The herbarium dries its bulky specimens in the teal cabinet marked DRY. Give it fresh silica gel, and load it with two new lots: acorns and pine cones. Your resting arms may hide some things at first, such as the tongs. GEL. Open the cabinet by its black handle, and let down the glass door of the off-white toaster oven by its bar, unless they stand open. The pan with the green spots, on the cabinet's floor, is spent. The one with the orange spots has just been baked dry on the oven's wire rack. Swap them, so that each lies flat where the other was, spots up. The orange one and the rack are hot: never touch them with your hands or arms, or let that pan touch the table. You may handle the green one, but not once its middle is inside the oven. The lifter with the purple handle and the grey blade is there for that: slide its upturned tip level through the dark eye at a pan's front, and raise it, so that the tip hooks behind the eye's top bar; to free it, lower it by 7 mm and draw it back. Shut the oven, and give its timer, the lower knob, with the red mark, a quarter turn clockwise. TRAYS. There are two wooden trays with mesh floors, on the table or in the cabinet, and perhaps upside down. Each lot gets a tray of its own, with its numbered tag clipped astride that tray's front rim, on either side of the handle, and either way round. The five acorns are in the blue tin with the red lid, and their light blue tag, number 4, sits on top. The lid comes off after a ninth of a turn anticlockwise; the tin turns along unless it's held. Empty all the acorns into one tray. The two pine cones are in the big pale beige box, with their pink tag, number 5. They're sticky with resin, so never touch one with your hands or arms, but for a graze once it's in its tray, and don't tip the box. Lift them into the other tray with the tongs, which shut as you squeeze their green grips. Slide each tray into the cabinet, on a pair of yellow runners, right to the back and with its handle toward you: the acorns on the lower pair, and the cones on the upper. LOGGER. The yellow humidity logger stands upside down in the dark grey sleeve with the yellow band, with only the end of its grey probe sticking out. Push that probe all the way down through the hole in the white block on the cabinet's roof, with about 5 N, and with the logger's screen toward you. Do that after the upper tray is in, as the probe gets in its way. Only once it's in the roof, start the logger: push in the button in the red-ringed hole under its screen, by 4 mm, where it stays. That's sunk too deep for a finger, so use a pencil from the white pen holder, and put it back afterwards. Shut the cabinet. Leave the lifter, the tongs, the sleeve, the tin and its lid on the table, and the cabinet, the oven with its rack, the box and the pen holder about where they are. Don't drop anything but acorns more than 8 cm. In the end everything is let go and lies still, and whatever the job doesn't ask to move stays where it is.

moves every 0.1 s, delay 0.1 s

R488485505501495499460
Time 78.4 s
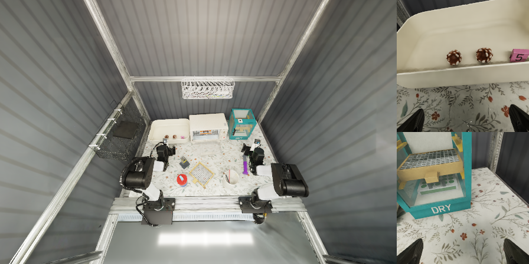C550 R602691375519533592597507477094 L432698382488543590599516506093

R476470510501490499460
R465458516503485498466
R458452521504481497486
R458470519502481497492
R461486515499482496500
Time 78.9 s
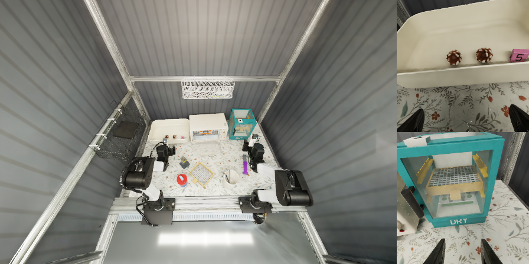C550 R593679381507529595599506491041 L432698382488543590599516506093

R466492511499484497500
R477495509500489497500
R480496508501490498500
R482497509502491498500
R481496509503491499500
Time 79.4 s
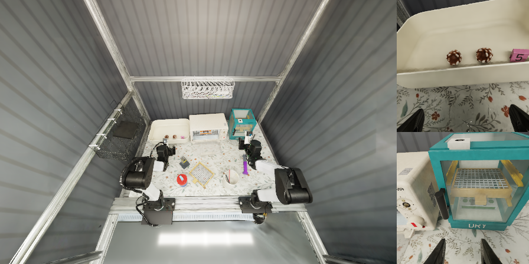C550 R583679384493533594600504506041 L432698382488543590599516506093

R482492510504492499500
R484488510506493499500
R486486510506494499500
R486487510506494499500
R486487509506494499500
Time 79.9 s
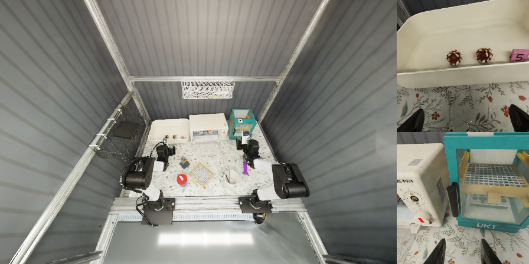C550 R579681386487534593599503512041 L432698382488543590599516506093

R488487509506495499500
R491487507506496500500
R493486507506497500500
R494485506506497500500
R495486506505498500500
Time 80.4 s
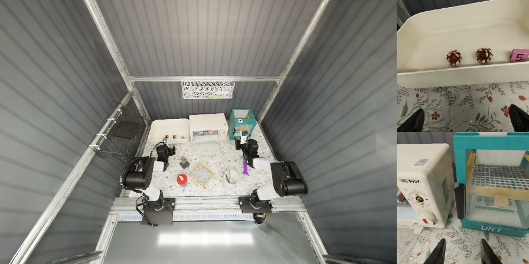C550 R577682387484533593599503516041 L432698382488543590599516506093

R495487505505498500500
R495487505505498500500
R496489505504498500500
R497493503
R498497501
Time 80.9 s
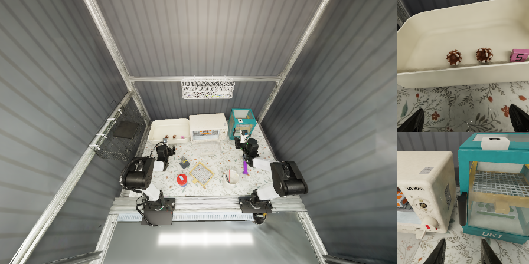C550 R576678388483529594598502518041 L432698382488543590599516506093

hold
hold
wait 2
R499504511
R497507520
R497506524
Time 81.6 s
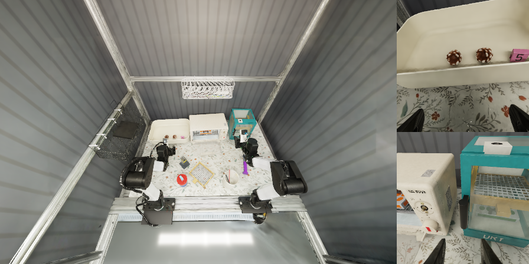C550 R576679390482529594598502518041 L432698382488543590599516506093

R497503521
R498499518
R498499516
R498500513
R499500510
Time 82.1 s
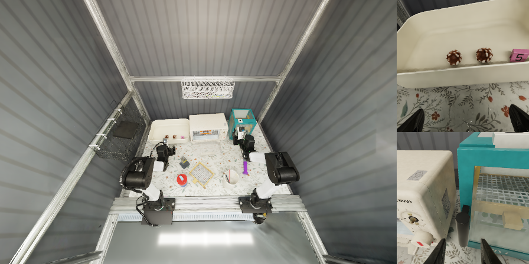C550 R574682398482530594598502519041 L432698382488543590599516506093

R499500510
R500500510
R500501510
R501501508
R501500506
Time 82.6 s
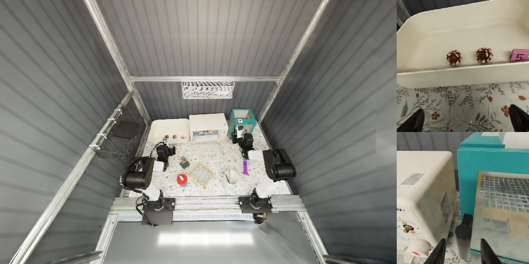C550 R573682402481529594598502519041 L432698382488543590599516506093

R501499503
R501499502
R502499502
R502499502
R502500501
hold
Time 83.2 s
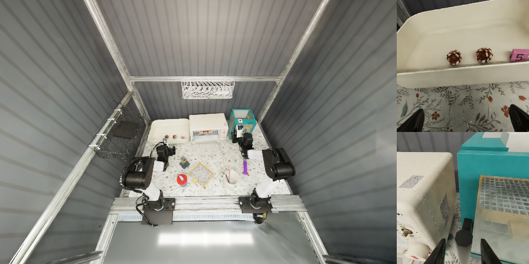C550 R573682403481529594598502519041 L432698382488543590599516506093

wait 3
R501500500500501500495
R501500500500501500495
R501501500500501500495
R500501500500501500495
R500501500500500500495
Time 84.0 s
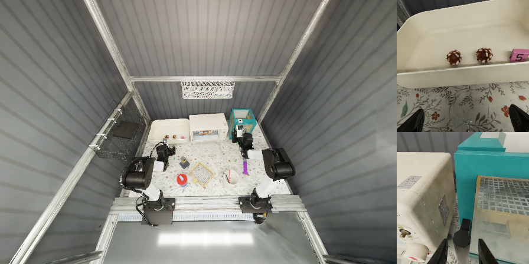C550 R574682403482529594598502518033 L432698382488543590599516506093

R499501499500500500495
R499500499500500500495
R499501499500500500495
R500501499500500500495
R500501499500500500495
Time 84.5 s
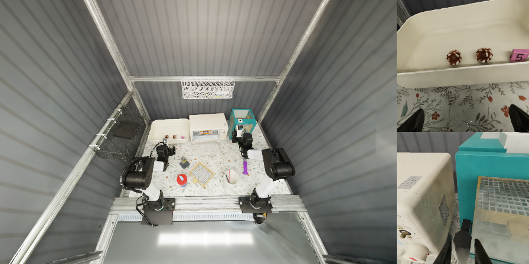C550 R573682403482528594598502518026 L432698382488543590599516506093

R500501499499500500495
R500502499499500500495
R500502499499500500495
R500502499499500500495
R500502499499500500495
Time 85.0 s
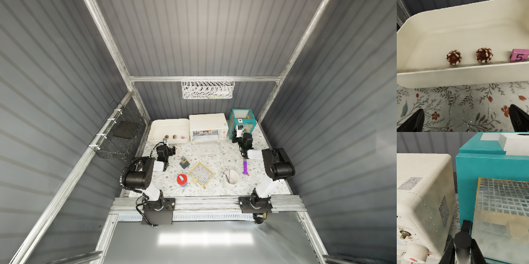C550 R573682403482528594598502518017 L432698382488543590599516506093

R500502499499500500495
R500502499499500500495
R500502499499500500495
R500502499499500500495
R504502488499501500508
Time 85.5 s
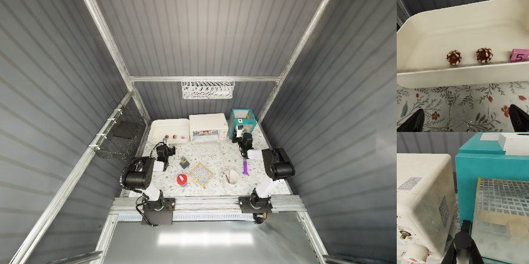C550 R573682403482528594598502518015 L432698382488543590599516506093

R508502478
R511503468
R512502465
R513502467
R514501468
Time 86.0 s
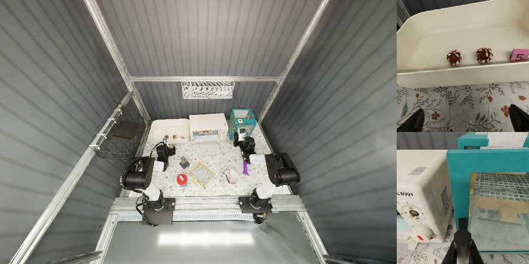C550 R576682393484528595599502516014 L432698382488543590599516506093

R516501469
R518500469
R520500470500499499500
R520500472
R522500474
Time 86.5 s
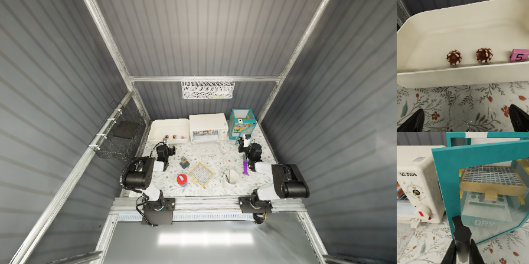C550 R583683381484528595599502516015 L432698382488543590599516506093

R523500475499499500500
R525500477
R526500479
R527500482
R529499484
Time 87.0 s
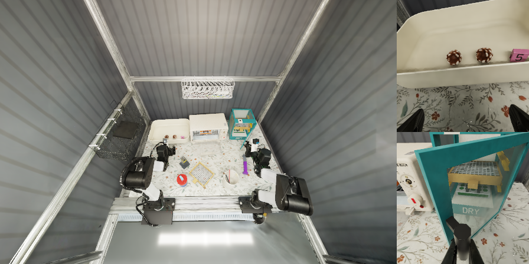C550 R594683372486529595599502514014 L432698382488543590599516506093

R530499487500498499500
R531499488
R533499491
R533498494
R532498499
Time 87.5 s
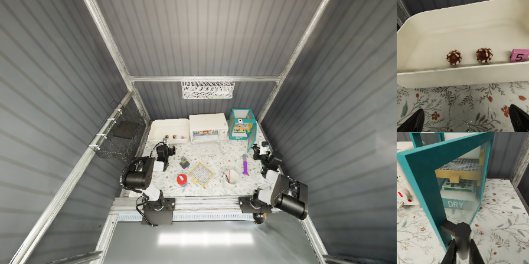C550 R607683367486529595599502514015 L432698382488543590599516506093

R533498501500498500500
R534497504
R532497506
R526496506
R520496506500500500500
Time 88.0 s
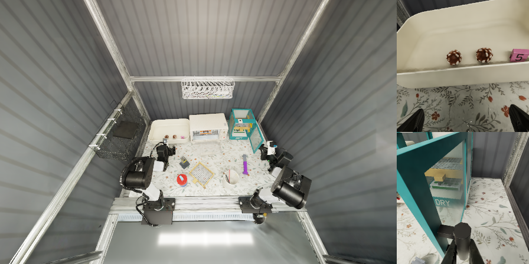C550 R619683368486529595599502514015 L432698382488543590599516506093

R515496506
R513496506
R511496505
R509496505
R509496505
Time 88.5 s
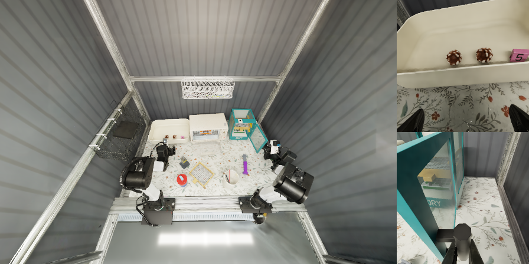C550 R625684369487529595599502513014 L432698382488543590599516506093

R511495506
R512495506
R509495505
R507495503
R506495503
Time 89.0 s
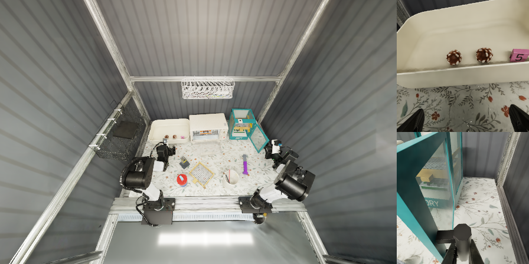C550 R627684370486529595599502514014 L432698382488543590599516506093

R505495503
R505495503
R505495503
R504495503
R503495502
R502496502
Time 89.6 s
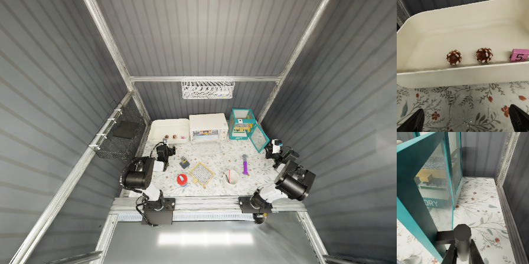C550 R628684370486530594599503514015 L432698382488543590599516506093

R502496501
R501496502
R501496501
R500496501
R500496501
R500496501
R500496501
R501496501
R500496501
R500496501
R500496501
R501496500
R501496501502500499514
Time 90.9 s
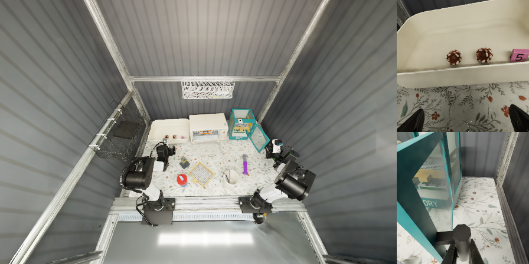C550 R628684370486530594599503514015 L432698382488543590599516506093

R500497501502500499512
R498500499500499498506
R496503498
R496503498
R496503498
R498500486
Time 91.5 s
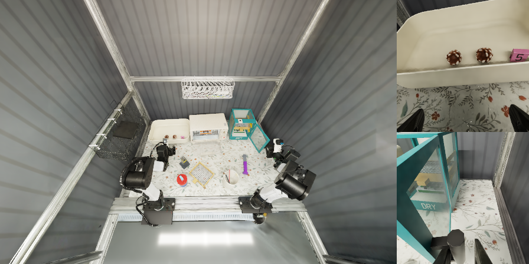C550 R629682371487528595599503512027 L432698382488543590599516506093

R500497474
R497496461499499500518
R493499455498499502518
R480510454496499505510
R471521455494499508500
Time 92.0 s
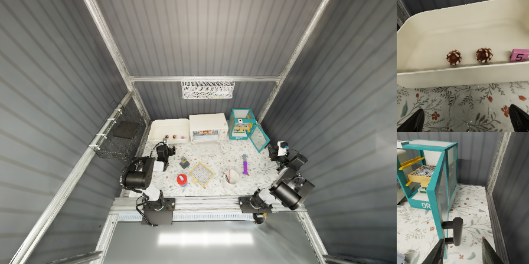C550 R631674361491523597599494511044 L432698382488543590599516506093

R466526457493499510500
R460526469494500510500
R455526480495501510500
R454528487495502511500
R463527503495506511500
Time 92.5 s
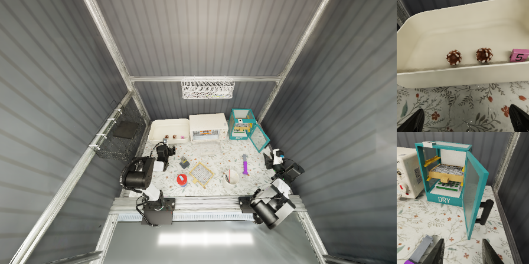C550 R617675349488521597599492513044 L432698382488543590599516506093

R473527517495509511500
R480526526495512511500
R489524531496516509500
R495517533499518506500
R498513534501519504500
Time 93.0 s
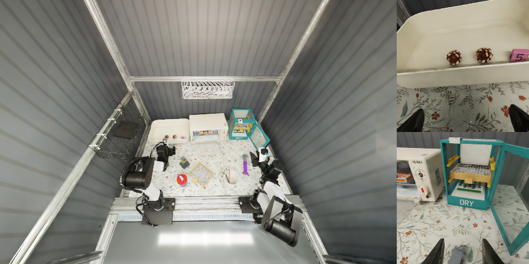C550 R598681357482522596598499518044 L432698382488543590599516506093

R502508536502519502500
R505500539504518501500
R507494543506517500500
R508494544505515500500
R508498543503513501500
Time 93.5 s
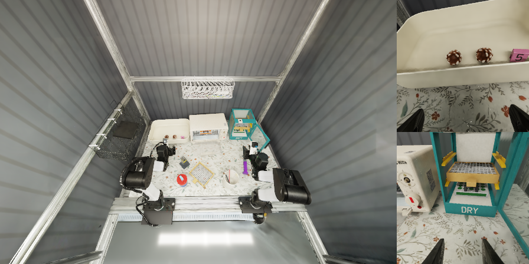C550 R591686373491521597600501509044 L432698382488543590599516506093

R509502539501511501500
R509506527499509501500
R508511521497508501500
R508513518496507501500
R506515519496506501500
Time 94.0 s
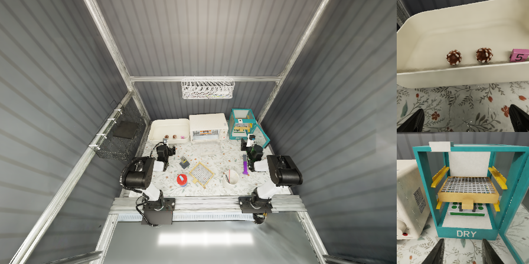C550 R591682387497515599600501503044 L432698382488543590599516506093

R506516516495505501500
R506517512495505501500
R506517509495505501500
R506518508494505501500
R505518508494505501500
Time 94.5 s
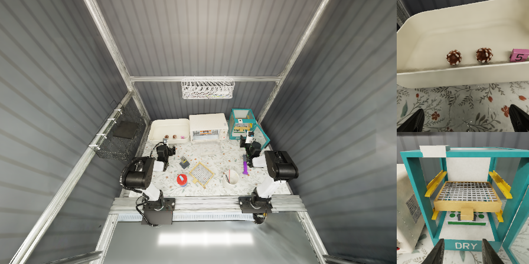C550 R591681393498513599600501502044 L432698382488543590599516506093

R505517508494505501500
R505520508493505501500
R506522504493504501500
R506523501492504501500
R506523499492504501500
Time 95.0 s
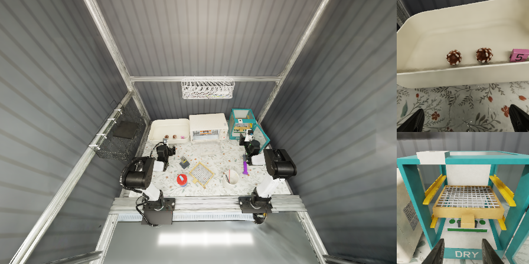C550 R591680396499512599600501501044 L432698382488543590599516506093

R506521499492504501500
R506521499492504501500
R506522499492504501500
R506519499493504500500
R504515499495503500500
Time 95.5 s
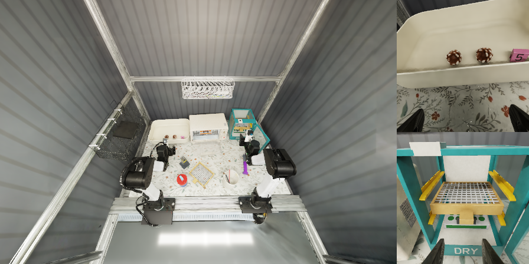C550 R591683396500515599600502499044 L432698382488543590599516506093

R503507499497502500500
R501503499
hold
hold
hold
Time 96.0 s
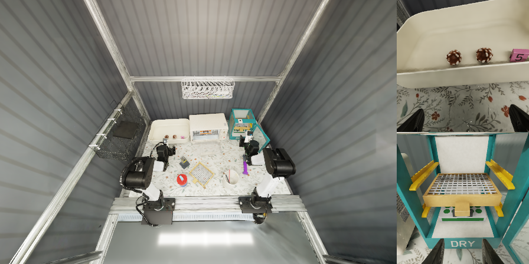C550 R592686396503519598600502497044 L432698382488543590599516506093

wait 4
R499500511
R500502523
R500503531
R500505530
R500506523
R500506519
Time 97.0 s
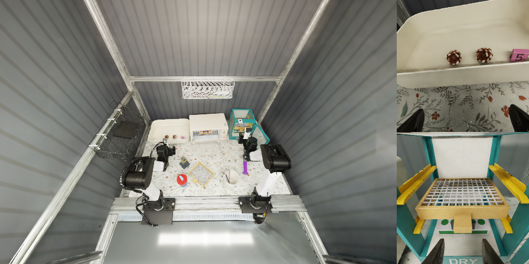C550 R592687405503518598600502497044 L432698382488543590599516506093

R500505516
R500505513
R500505511
R500505508
R500505508
